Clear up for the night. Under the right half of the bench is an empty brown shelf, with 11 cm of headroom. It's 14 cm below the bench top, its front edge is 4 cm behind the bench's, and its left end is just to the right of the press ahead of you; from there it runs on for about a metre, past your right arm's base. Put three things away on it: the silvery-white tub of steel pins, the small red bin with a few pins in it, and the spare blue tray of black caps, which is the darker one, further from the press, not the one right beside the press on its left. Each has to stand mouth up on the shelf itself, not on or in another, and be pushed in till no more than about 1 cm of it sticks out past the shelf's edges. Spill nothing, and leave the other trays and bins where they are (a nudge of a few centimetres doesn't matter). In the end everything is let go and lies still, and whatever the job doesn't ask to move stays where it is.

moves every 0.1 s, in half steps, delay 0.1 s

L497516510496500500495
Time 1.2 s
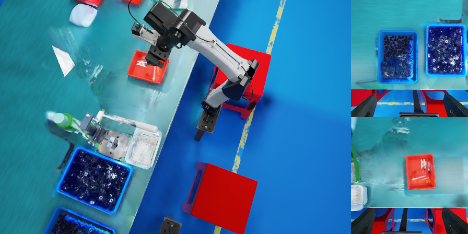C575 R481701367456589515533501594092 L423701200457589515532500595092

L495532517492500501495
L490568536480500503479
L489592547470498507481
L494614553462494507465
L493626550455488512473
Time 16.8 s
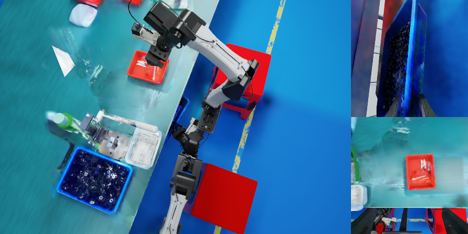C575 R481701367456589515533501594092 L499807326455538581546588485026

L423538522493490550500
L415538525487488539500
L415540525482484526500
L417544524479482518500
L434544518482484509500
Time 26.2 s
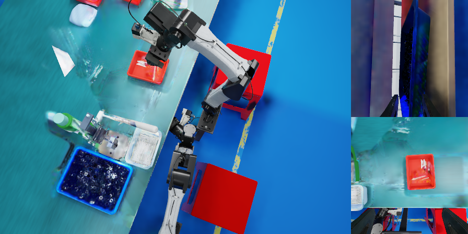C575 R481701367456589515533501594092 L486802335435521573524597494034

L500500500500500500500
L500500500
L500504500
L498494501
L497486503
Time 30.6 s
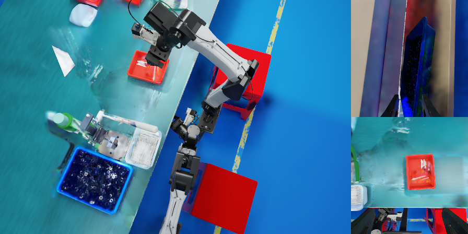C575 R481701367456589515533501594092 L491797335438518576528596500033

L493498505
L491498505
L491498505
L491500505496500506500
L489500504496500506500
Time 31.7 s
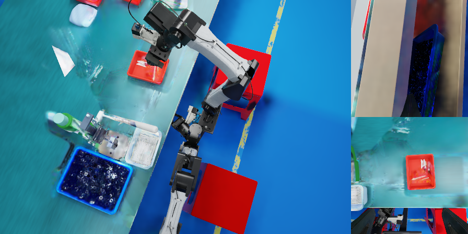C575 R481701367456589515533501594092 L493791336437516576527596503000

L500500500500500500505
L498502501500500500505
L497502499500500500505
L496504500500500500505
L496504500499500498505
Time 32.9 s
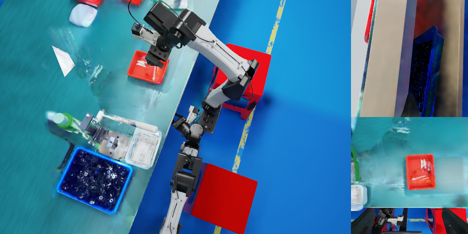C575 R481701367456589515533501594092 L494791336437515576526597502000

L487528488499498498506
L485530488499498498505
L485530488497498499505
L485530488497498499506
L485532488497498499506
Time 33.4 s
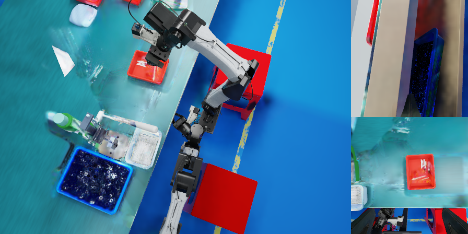C575 R481701367456589515533501594092 L495790336438515577526596503000

L485532488497498499506
L485532488497498499506
L485532488497498499506
L485532488497498499506
L485532488497498499506
L485532488497498499506
L485532488497498499506
L485532488497498499506
L485532488497498499506
L485532488497498499506
L485532488497498499506
L484532487497498499506
L484532487497498499506
L485532488497498499506
L485532488497498499506
L485532488497498499506
L485532488497498499506
L485532488497498499506
L485532488497498499506
L484532487497498499506
L484532487497498499506
L485532488497498499506
L485532488497498499506
L484532487497498499506
L485532488497498499506
L485532488497498499506
L485532488497498499506
L485532488497498499506
L485532488497498499506
L485532488497498499506
L485532488497498499506
L485532488497498499506
L485532488497498499506
L485532488497498499506
L485532488497498499506
L474578435487496499507
L461626382476494498507
L449630348470492494505
L500500500500500500500
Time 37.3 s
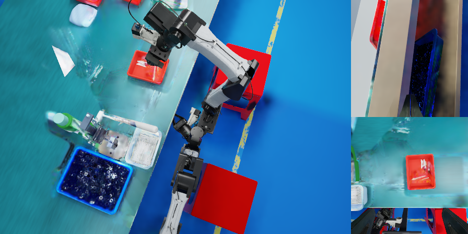C575 R481701367456589515533501594092 L496790334440514579527596504003

L500500500500500500500
L501506515
L488518502506498498505
L484524510506496493505
L485522518506494493505
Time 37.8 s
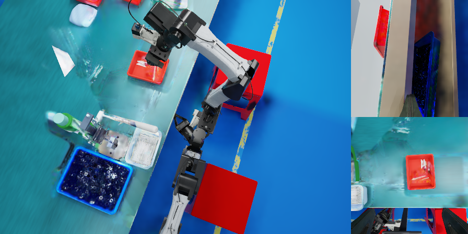C575 R481701367456589515533501594092 L499788333442515580524597499002

L483524517506492493505
L478524515508492493500
L480524514508492493500
L479528508505492492500
L476540487500492489500
L470556458494490485500
L463576418486488480500
L453594372478484476500
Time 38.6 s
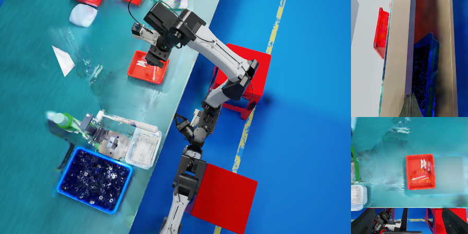C575 R481701367456589515533501594092 L500788332443517580524597497003

L441608334474478471500
L500500500500500500500
L500500500500500500500
L490508489505494492500
L493502498507494491500
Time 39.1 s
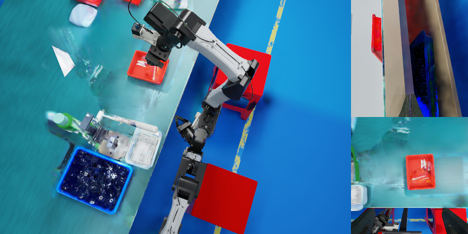C575 R481701367456589515533501594092 L501787330446522581517597484004

L493504494481502528500
L494506489455512568500
L496516478439516589500
L498534467433518595500
L490572431448512566500
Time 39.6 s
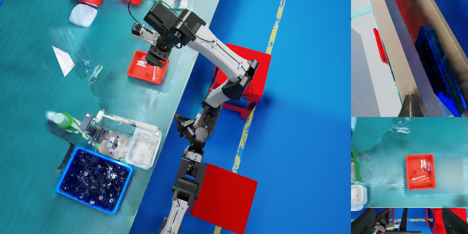C575 R481701367456589515533501594092 L501781331445519581480592465005

L481608396461508540500
L472638355475494507500
L500500500500500500500
L500500500500500500500
L525526516494512500500
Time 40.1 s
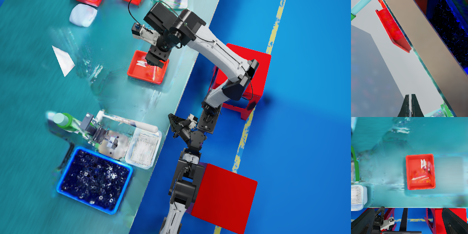C575 R481701367456589515533501594092 L491764330433505574461583460005

L541570496493518494500
L550652486467522504500
L547736478446522509500
L544758475440522511500
L544758475440522511500
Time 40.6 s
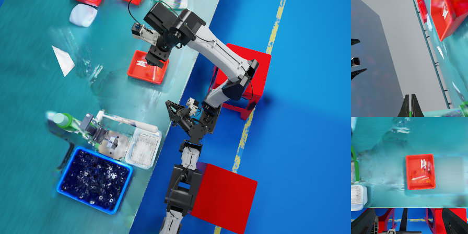C575 R481701367456589515533501594092 L492739333433492573468593481005

L538752475444520510500
L523736477450516510500
L507698478460510506500
L498656482470506505500
L498634484471504508500
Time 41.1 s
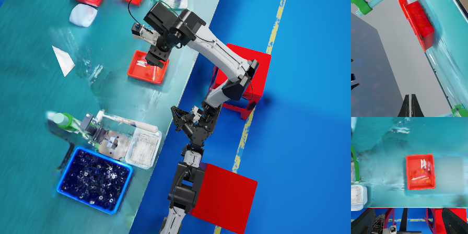C575 R481701367456589515533501594092 L497754332438500579465590473005

L500630483470504511500
L502624482469504514500
L503622484467504514500
L503622484468504516500
L505622483468504516500
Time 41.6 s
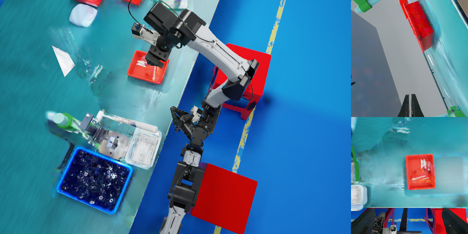C575 R481701367456589515533501594092 L496755332438500579468591475005

L488620451466504517500
L475620420466504517500
L473590391464504513500
L483554378464506511500
L504518377470506498500
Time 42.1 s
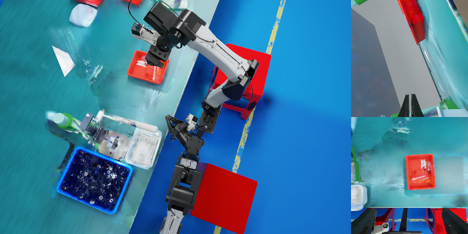C575 R481701367456589515533501594092 L490759320437503578470591472005

L516480381483502483500
L517438385508492459500
L511418385525480440500
L506436383529472429500
L502450384534468424500
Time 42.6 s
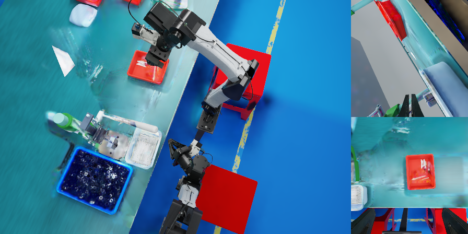C575 R481701367456589515533501594092 L495754293443527578479587455005

L498458396537466420500
L496466408539464420500
L495478434536466423500
L501490455531470427500
L501500480522478449500
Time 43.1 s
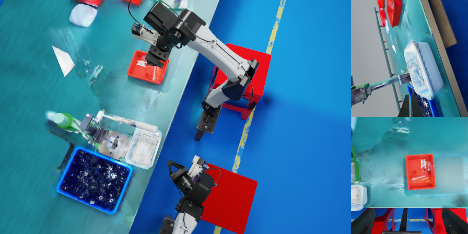C575 R481701367456589515533501594092 L494746271447543573526590466005

L503506497514484469500
L501510502506490487500
L499508503503492497500
L497506503501494502500
L497504503501494504500
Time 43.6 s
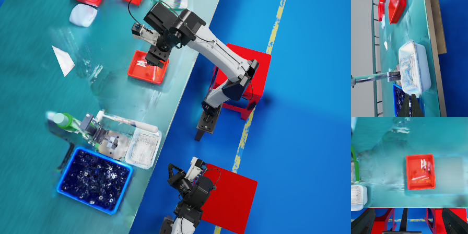C575 R481701367456589515533501594092 L495746269451548573546585475005

L495504504500496506500
L495502504500496506500
L497498503
L497496503
L500494504
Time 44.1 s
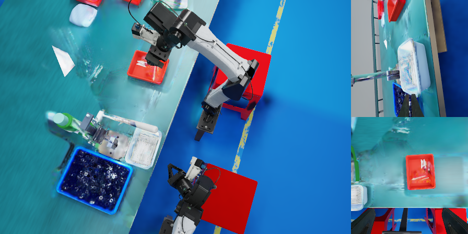C575 R481701367456589515533501594092 L495747269449547572545586475005

L501494504
L501496504
L501496504
L503496503
R501508504497508499500 L503496503
R505516507497516497500 L503496503
R511536513491536493492 L501496504
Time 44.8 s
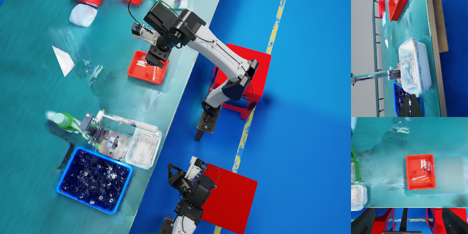C575 R481702367457589515534501594092 L494747269448547572544586476005

R516552520486554492492 L501496504
R520564525482574492480
R525570527480586492484
R527574528479594495476
R528574530479598495483
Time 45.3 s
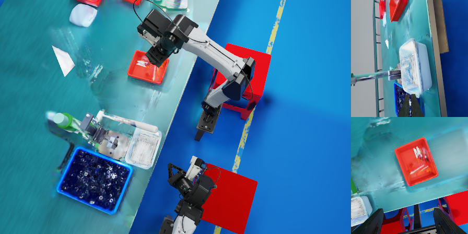C575 R483715370470594518568508573061 L495746269448546572544586476005

R528574530480600497478
R529576532480602499485
R529582532479604501487
R528584530479604501493
R527584528482598502500
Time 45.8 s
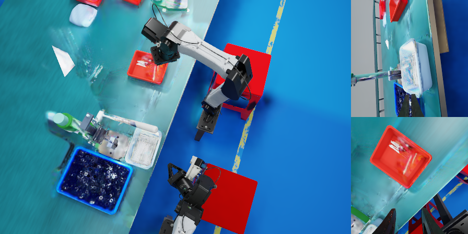C575 R486729374481596518595514527035 L495746269448546572544587476005

R524588525484590502500
R518592521488572502500
R513598517490556502500
R509596512493538498500
R505592507494524496500
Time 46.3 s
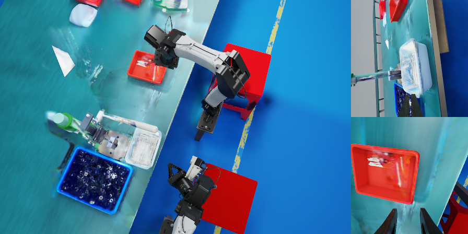C575 R487747378485597518597518482033 L495746269448546572544587476005

R506572504496514495500
R507554502498510494500
R507530502500506496500
R508518504500506496500
R510512503500504496500
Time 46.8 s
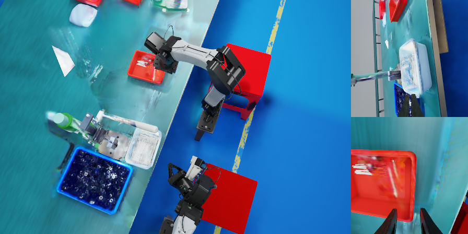C575 R487758378487598516595517475033 L495746269449546572544586476005

R508510504
R507510502
R507510502
R507508502
R505506502
R503502503
hold
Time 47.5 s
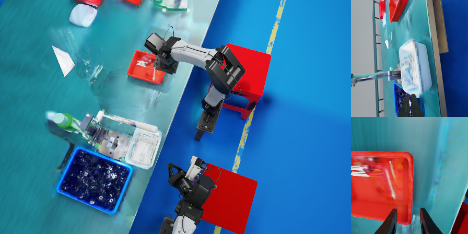C575 R487759379488598517595516474033 L495746269449546572544586476005

hold
hold
hold
R500510500
R498520501
R497538503
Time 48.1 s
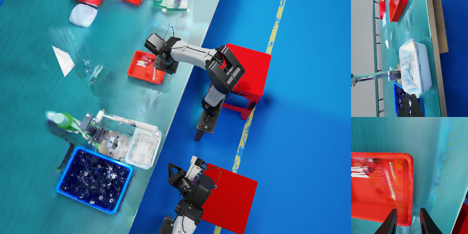C575 R487760379488598517595516474033 L495746269449546572544586476005

R497550503
R498552501
R497548499
R497536499
R497526499
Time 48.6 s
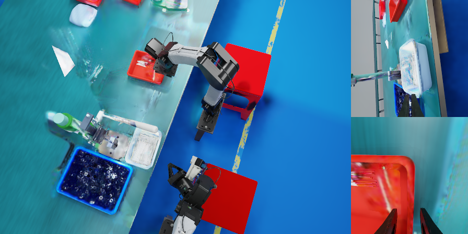C575 R486770380488598517595516474033 L495746269449546572544586476005

R499512498
R499504498
R499500498500502500468
R497500499500500500468
R497500499500500500490
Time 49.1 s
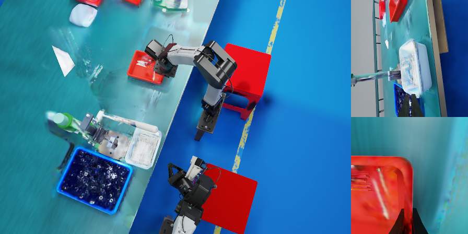C575 R486772380489598517595515473008 L495746269449546572544586476005

hold
R500500500500500500495
R500500500500500500495
R500488500
R500476500
R498450501
R495424504
R488420509505500507495
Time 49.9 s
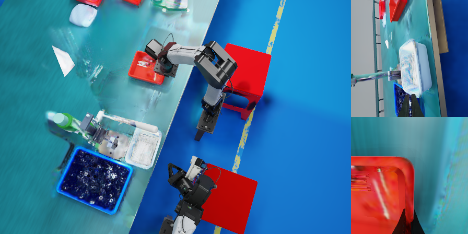C575 R488770378493599514596511473006 L495746269449546572544586476005

R476422517509500514495
R473438519510500516495
R478452515509500512495
R481462513508500510495
R483464513506500511495
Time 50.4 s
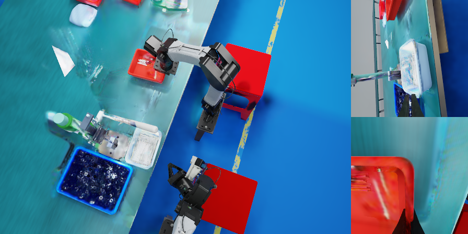C575 R488764378493599514596510472006 L495746269449546572544586476005

R481464513506500511495
R481464511506500511495
R483470511506500511495
R491482505505500507495
R496494501
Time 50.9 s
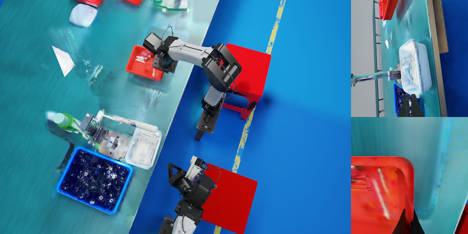C575 R486760380489598517595515473006 L495746269449546572544586476005

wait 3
R510500511
R523500521498500501495
R547494547
R567492567499498503495
R591498584497496499495
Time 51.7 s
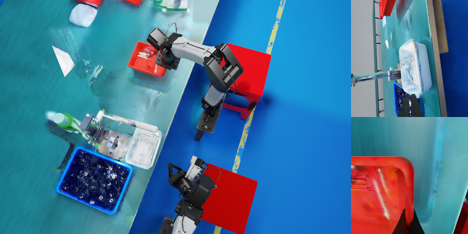C575 R491759385489598517594516469006 L495746269449546572544586476005

R603508590492490496495
R614508590493486498495
R616514585493484498495
R621516575492482501495
R622514572494480502495
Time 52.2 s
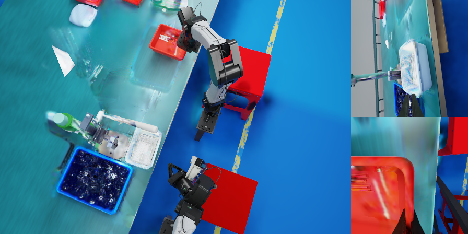C575 R516758406492598518591515462006 L495746269449546572544586476005

R626518564495478504495
R628520559495478504495
R630524552493478505495
R629528550496480506495
R631534548496482508495
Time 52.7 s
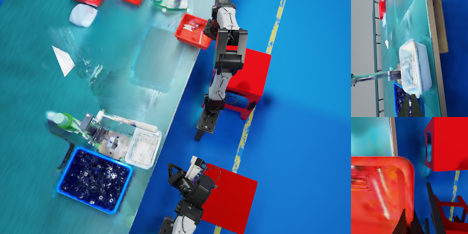C575 R546759421492598517592514463006 L495746269449546572544586476005

R630538546496484508495
R627552545497488510495
R625564544499490509495
R610588538499490509495
R597608537499490509495
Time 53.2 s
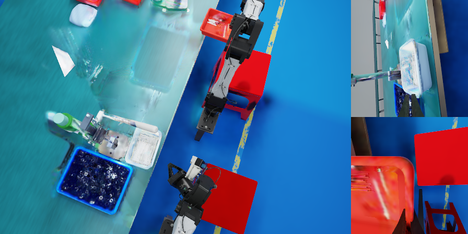C575 R577765433492598518591514462006 L495746269449546572544586476005

R571634536499490509495
R550650533499490509495
R511656530497490510495
R480656533497490510495
R439628544497492510495
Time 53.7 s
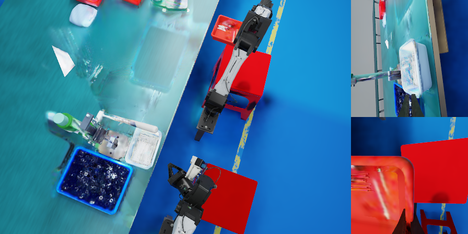C575 R592794442492598518592514464006 L495746269449546572544586476005

R409604553496494508495
R373566561496494508495
R360544564496498508495
R372516558500502506495
R391500551501506504495
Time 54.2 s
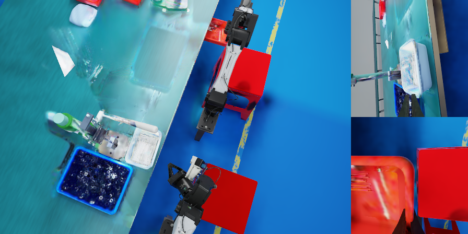C575 R573803454490598518594515470006 L495746269449546572544586476005

R422508531499508503495
R442520517497508503495
R461534499493506505495
R473540491491504503495
R481540488491502503495
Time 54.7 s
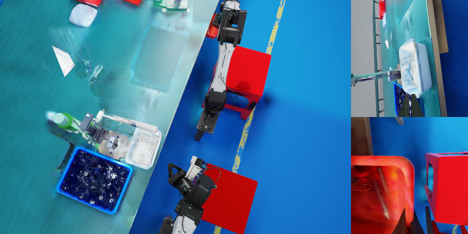C575 R560800463491597522593516468006 L495746269449546572544586476005

R484536487491500503495
R484534485491500503495
R486534484492498503495
R486536484491498503495
R485536482491498505495
